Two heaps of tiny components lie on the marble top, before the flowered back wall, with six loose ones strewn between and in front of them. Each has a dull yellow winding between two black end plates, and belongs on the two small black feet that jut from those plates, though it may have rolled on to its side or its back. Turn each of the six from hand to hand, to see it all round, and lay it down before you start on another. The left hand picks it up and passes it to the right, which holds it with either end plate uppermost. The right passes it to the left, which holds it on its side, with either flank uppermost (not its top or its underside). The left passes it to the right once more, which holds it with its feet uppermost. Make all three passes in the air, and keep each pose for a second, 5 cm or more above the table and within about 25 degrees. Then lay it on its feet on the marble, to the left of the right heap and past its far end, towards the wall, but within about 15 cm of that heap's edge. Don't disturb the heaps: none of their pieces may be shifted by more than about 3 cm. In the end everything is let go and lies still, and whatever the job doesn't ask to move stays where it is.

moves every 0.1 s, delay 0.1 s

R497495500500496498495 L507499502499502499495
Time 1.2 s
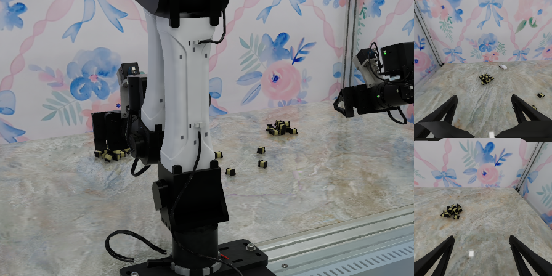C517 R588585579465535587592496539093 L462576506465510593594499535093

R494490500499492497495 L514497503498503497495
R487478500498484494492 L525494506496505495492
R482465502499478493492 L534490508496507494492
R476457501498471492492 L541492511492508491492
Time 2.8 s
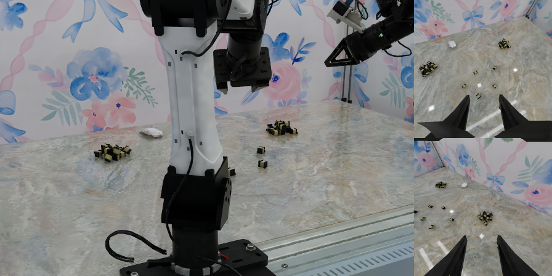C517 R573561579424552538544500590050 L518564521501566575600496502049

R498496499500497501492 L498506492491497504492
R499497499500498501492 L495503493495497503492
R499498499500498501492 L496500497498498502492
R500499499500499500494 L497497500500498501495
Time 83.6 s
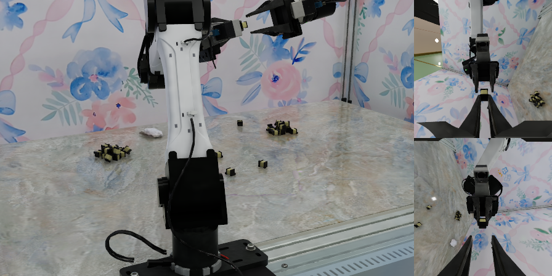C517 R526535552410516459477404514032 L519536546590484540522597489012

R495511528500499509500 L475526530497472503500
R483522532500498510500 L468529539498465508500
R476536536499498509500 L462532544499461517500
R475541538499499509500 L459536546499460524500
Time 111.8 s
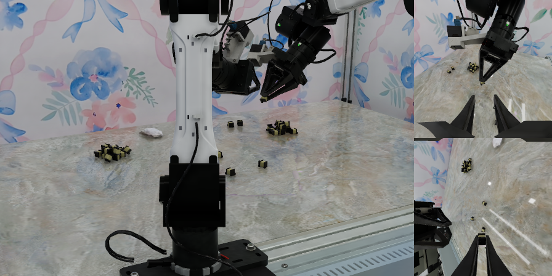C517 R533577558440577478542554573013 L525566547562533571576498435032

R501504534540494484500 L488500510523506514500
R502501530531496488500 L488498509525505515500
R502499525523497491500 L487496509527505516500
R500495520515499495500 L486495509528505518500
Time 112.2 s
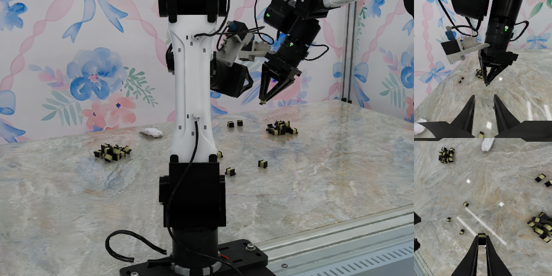C517 R534579563453588499541523588013 L522565551562525574571522433032

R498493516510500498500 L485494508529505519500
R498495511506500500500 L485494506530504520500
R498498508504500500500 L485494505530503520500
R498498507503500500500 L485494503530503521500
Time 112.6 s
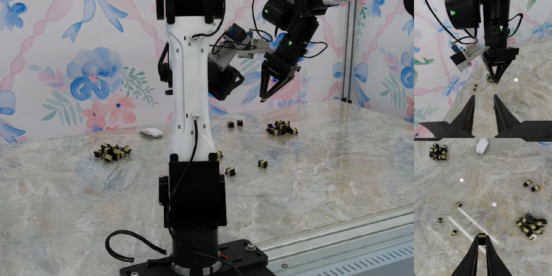C517 R534578565455589505541516590013 L518563553562515577564547439032

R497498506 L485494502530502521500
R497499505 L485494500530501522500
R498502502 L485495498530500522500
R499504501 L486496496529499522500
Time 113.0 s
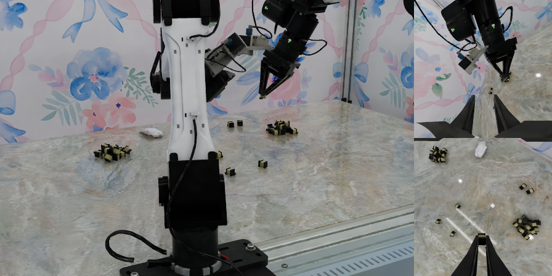C517 R533577567454589507541514590013 L513559555562503578549577458032

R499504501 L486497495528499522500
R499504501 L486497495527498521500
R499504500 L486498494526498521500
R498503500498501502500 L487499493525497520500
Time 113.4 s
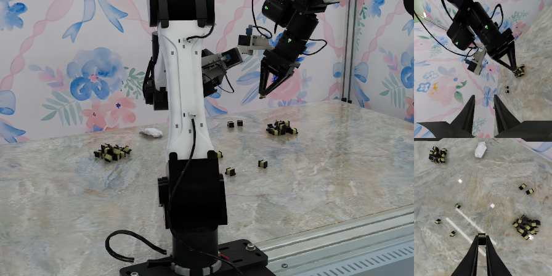C517 R533577567454589508541513590013 L509557554562493578532593482032

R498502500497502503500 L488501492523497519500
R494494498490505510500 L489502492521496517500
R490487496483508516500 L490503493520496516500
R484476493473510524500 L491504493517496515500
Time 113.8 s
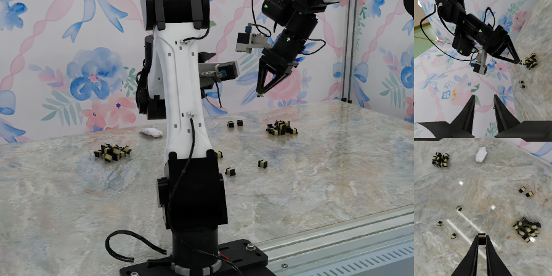C517 R531575567448585505542519589013 L506555552563486576516599505032

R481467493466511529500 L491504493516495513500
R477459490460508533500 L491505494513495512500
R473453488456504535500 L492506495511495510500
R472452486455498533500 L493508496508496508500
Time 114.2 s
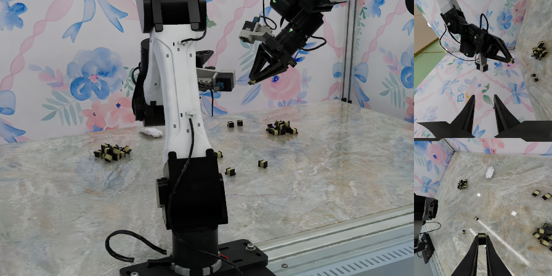C517 R525565567426566489541557572013 L504553550564481575503598522032

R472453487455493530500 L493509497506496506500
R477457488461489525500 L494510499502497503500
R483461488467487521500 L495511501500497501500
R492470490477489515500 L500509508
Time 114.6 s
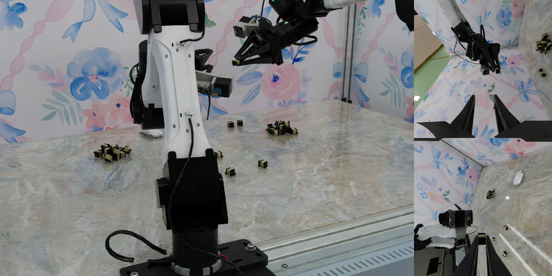C517 R517555566414537466519586546013 L504553549564479574498596529032

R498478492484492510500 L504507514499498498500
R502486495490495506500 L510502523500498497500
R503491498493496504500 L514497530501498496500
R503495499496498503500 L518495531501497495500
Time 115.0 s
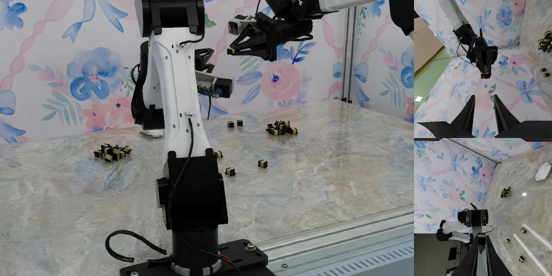C517 R515550564413527458511592537013 L506552553565476572498594533032

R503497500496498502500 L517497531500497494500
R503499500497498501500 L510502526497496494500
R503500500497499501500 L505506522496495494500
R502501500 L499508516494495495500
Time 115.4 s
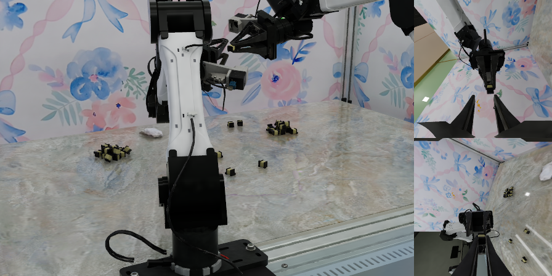C517 R515549564413525457509593536013 L513548558566472570500593538032

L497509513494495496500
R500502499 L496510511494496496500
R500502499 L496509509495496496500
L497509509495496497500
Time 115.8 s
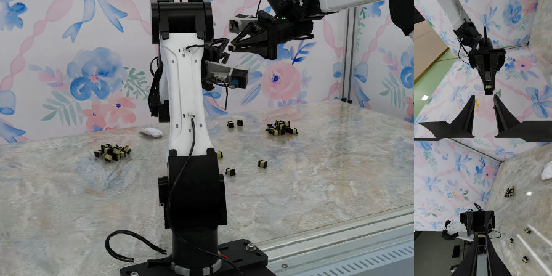C517 R516549564413524456508593535012 L513548560565472571500593537032

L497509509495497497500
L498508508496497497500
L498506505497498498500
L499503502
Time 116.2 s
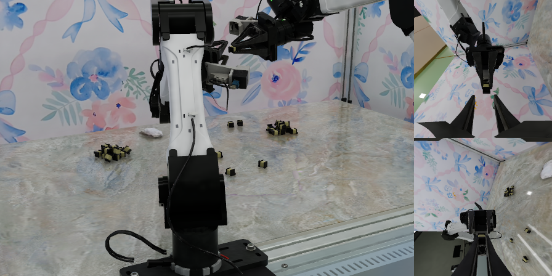C517 R516549564413524456508594534012 L512550562562473574502594533032

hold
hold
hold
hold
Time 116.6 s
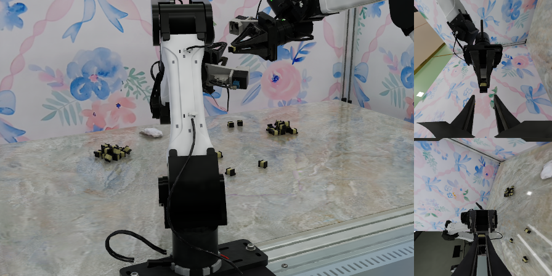C517 R516549564413524456508594534012 L512551562561473574502595533032

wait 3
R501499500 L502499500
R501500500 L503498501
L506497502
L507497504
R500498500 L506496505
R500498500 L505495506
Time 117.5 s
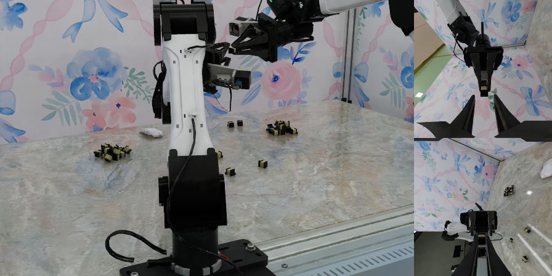C517 R516550564413524456509594534012 L514551562562473574503595532032

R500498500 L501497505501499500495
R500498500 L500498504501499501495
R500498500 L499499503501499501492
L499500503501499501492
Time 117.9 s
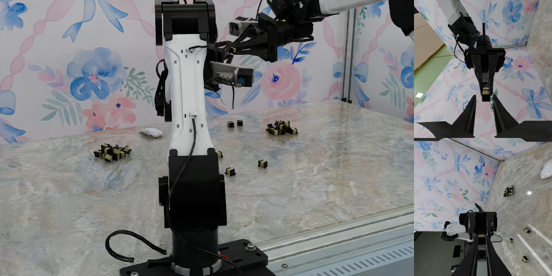C517 R516550564413524456509594534012 L515550563562473573503595532026

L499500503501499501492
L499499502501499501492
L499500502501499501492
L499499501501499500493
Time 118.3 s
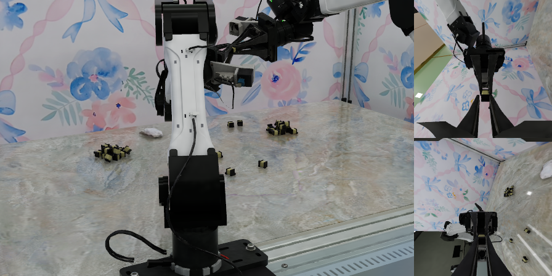C517 R516550564413524456508594534012 L515550563562474574503595532014

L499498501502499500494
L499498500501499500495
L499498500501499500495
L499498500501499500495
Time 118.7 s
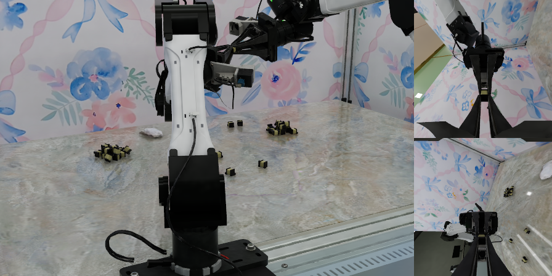C517 R516550564413524457508594534012 L515550564562474574502595532012

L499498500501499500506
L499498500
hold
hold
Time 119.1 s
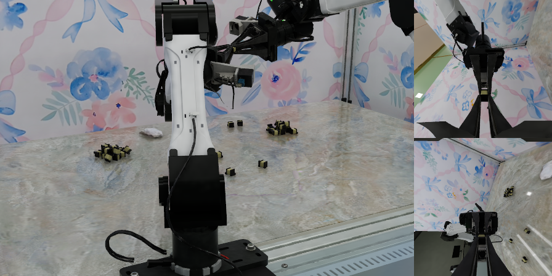C517 R516549564413524457508593535012 L515550564562473574502594533012

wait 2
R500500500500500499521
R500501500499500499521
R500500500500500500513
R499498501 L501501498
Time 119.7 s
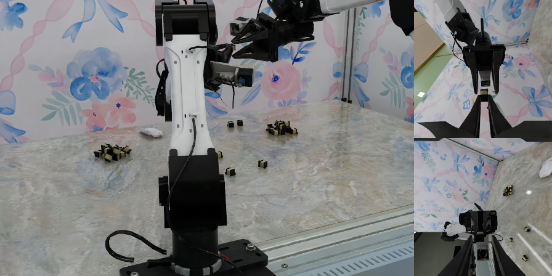C517 R516550564413525457510594533032 L514550564560472575502594533012

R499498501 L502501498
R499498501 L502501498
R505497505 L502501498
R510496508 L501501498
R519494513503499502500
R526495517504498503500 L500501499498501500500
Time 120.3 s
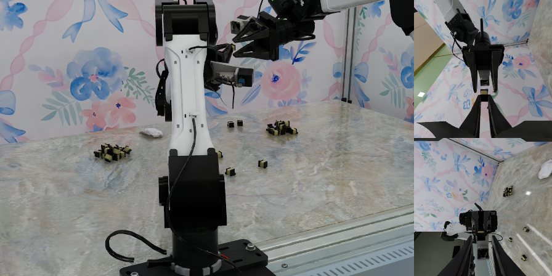C517 R518548566413525458509593536032 L515550564561473574502594533012

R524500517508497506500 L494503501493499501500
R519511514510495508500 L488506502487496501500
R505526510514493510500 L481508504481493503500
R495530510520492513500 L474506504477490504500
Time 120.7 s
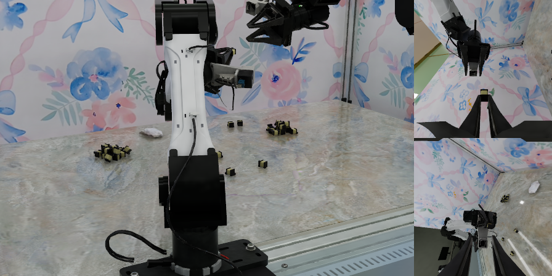C517 R526543572411524462501586551032 L514553564561480577501597524012

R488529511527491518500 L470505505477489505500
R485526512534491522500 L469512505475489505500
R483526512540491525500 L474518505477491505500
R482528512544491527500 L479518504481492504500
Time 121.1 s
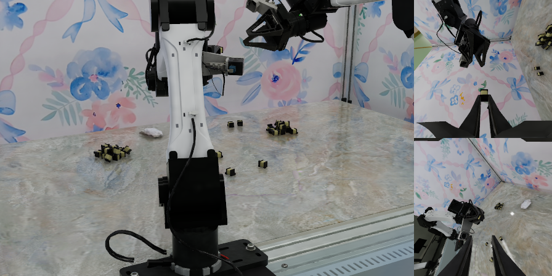C517 R523546576409520464484563576032 L506553566554499584496600504013

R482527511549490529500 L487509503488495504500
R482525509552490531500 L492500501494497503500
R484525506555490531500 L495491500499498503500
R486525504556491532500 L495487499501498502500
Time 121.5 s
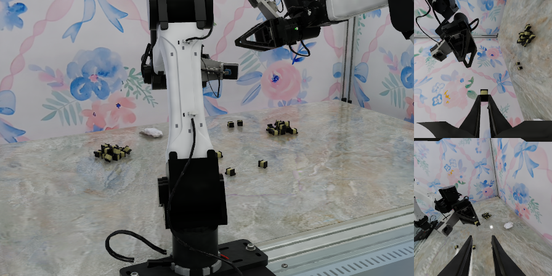C517 R519549580407512467468511594032 L504559566552511585494599491013

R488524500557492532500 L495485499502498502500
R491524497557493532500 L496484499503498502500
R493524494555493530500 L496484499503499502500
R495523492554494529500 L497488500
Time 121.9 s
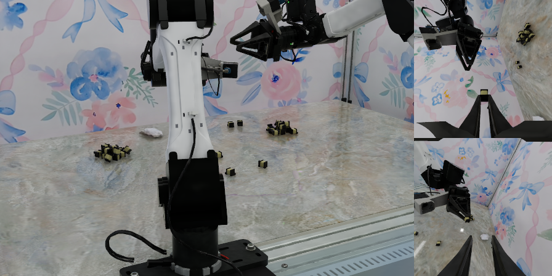C517 R517550580406503466469448580032 L503557566550510586493599492013

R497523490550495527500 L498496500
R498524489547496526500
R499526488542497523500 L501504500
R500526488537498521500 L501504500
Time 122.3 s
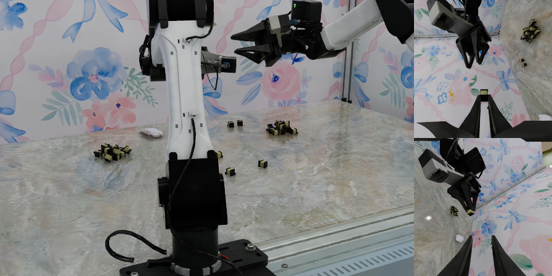C517 R517550578408495462488410541032 L502555566550510586492599494013

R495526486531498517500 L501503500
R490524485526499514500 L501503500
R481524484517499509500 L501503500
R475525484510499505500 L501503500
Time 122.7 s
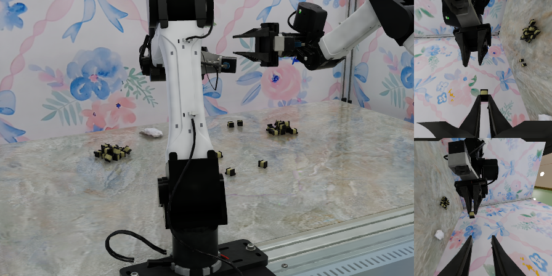C517 R516550573410492458504401509032 L502555566550510586492599494013

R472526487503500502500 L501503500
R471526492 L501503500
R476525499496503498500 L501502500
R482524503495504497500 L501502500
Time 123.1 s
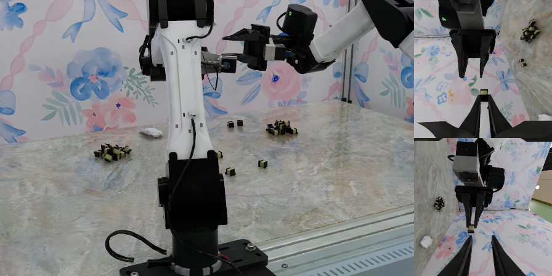C517 R510550567412491454509400502032 L502555566550510586492599494013

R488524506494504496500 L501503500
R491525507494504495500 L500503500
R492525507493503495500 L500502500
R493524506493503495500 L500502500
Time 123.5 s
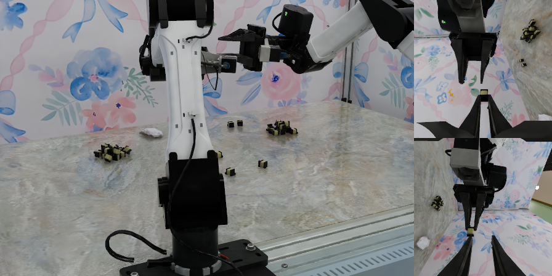C517 R508551567411491455509400501032 L502555566550510586492599494013

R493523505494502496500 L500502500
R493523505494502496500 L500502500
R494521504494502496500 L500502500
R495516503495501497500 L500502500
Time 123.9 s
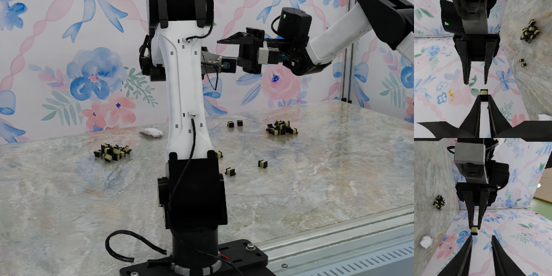C517 R508553568410492457508400503032 L502555566550510586492599494013

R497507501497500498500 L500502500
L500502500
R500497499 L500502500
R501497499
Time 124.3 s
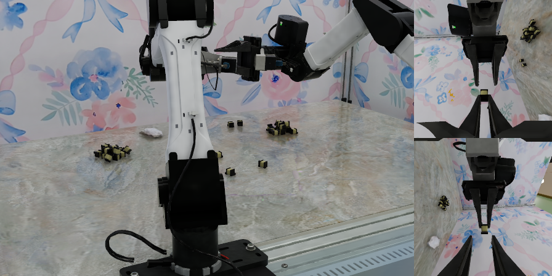C517 R507557569410492458505400507032 L502555566550510586492599494013

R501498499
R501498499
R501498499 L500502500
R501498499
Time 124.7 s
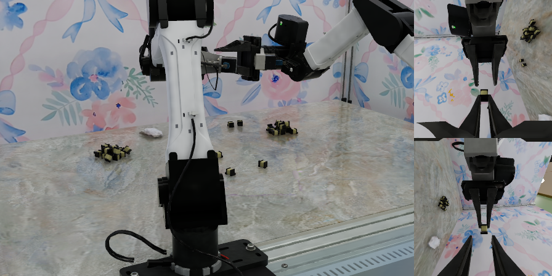C517 R506557569410492458505400507032 L502555566550510586492599493013

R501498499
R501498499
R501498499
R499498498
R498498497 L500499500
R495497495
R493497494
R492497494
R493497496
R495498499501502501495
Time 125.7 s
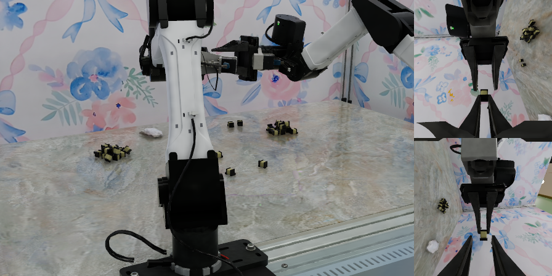C517 R505557566411492456505400508032 L502555566550510586492599493013

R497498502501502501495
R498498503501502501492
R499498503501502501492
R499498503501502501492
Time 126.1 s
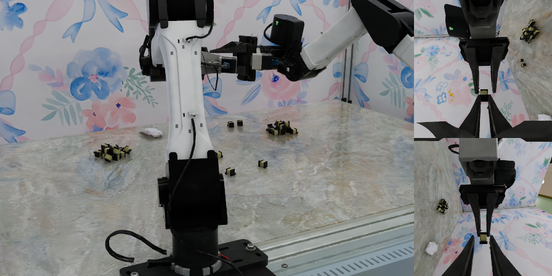C517 R504556566411492456505400508022 L502555566550510586492599493013

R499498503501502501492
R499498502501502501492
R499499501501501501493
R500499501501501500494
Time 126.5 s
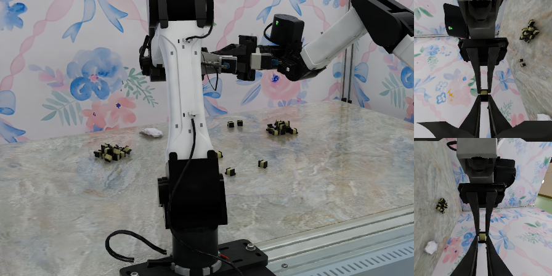C517 R504556566410492457505400507013 L502555566550510586492599493013

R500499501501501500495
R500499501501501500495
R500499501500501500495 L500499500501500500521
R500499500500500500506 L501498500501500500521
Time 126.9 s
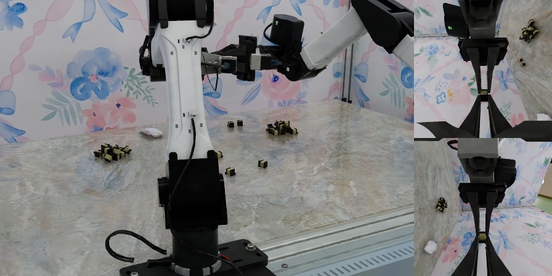C517 R504556566410492458506400506012 L502555566549510586492599493019

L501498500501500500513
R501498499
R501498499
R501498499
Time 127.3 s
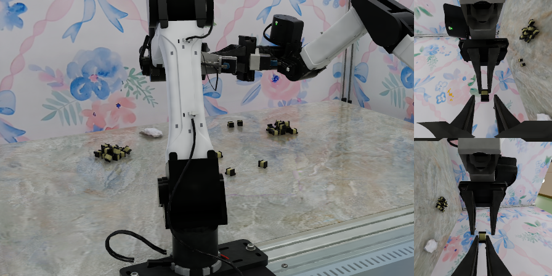C517 R504557567409492458506400507012 L502555566549510586492599493033

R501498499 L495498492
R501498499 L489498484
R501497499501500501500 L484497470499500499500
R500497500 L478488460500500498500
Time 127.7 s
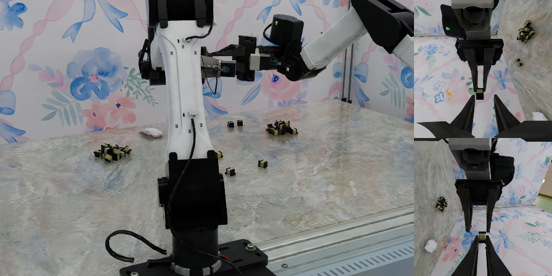C517 R503557567410492458505400507012 L500559563549512586493599490033

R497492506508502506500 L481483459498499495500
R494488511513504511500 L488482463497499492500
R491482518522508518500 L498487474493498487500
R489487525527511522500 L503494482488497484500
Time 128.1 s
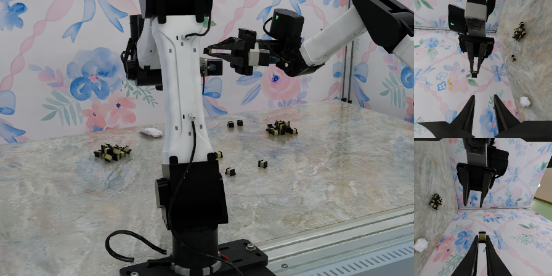C517 R502549568410488458515401494012 L493555552546512588500599487033

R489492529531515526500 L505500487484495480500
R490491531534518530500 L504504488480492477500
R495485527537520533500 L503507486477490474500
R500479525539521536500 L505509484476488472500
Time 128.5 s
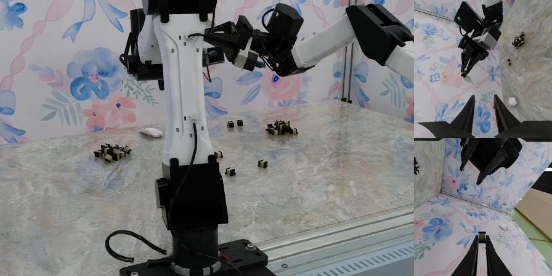C517 R498542575410476462539417460012 L493555548543517589521594473033

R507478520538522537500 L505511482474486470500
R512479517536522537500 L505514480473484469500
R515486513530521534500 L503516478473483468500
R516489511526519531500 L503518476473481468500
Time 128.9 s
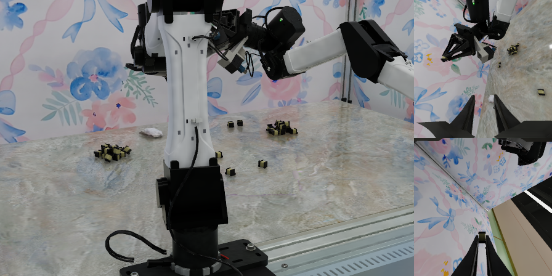C517 R500533577415461464552451430013 L495556544537524590546579459033

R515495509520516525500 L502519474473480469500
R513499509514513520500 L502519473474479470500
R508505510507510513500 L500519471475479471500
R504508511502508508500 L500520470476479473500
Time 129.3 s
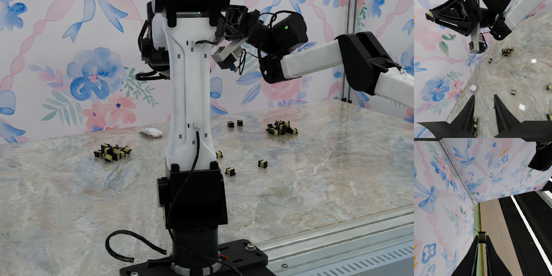C517 R504527577422449462551484416013 L496561536528537588577547456033

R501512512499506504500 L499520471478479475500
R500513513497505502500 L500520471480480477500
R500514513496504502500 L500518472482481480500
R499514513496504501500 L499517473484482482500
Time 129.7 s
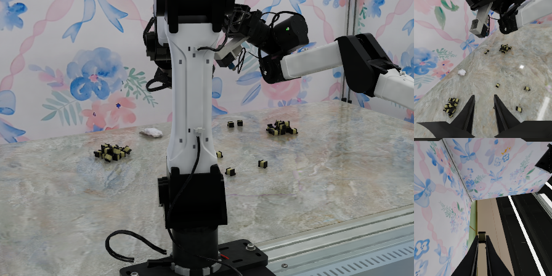C517 R505526577423448463550487414013 L495565529521548585592519467033

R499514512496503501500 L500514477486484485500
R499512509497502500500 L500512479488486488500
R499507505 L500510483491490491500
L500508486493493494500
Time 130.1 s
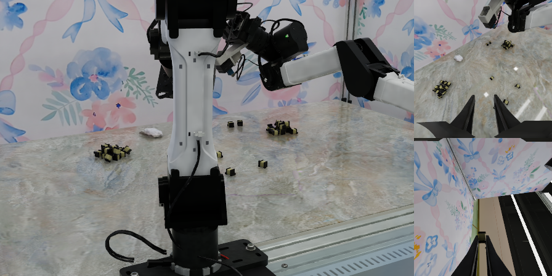C517 R505532580423446467548484413013 L495568524516555582598503479033

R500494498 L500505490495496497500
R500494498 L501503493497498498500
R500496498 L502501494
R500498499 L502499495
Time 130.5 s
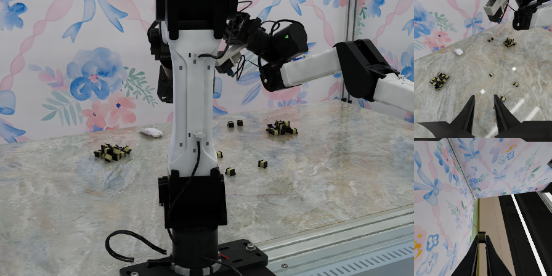C517 R505530580423445467548486413013 L495570522514557581599499483033

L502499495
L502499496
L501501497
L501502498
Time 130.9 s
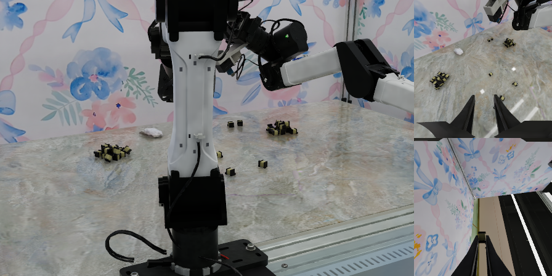C517 R505530580423446467548485413013 L495569521514557581599499483033

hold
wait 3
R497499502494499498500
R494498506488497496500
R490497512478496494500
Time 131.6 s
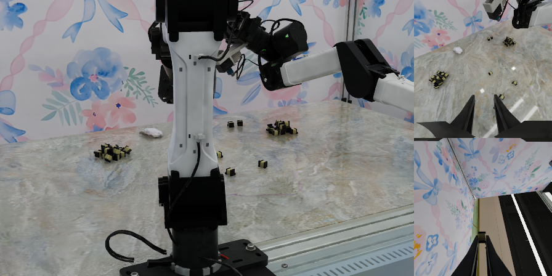C517 R504532581422446468548482414013 L495570521514558580599499483033

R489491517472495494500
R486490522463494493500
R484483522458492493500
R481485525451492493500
